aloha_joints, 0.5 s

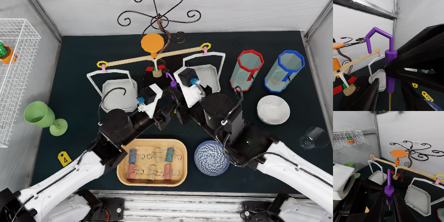R joints 50 77 65 -2 11 3, 306 18 328, 75 62 -24, 64 -77 -1, 14. L joints -38 71 38 33 10 0, 307 28 283, 66 -75 -1, -75 -66 0, 42. Camera 9 0 876, 39 7 -92, 2 -100 -7
[-0.669, 1.247, 0.657, 0.581, 0.181, 0.005, 0.47, 0.881, 1.339, 1.136, -0.042, 0.187, 0.054, 0.16]

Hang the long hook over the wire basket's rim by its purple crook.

[-0.670, 1.255, 0.671, 0.582, 0.184, 0.005, 0.47, 0.881, 1.339, 1.136, -0.042, 0.187, 0.054, 0.00]
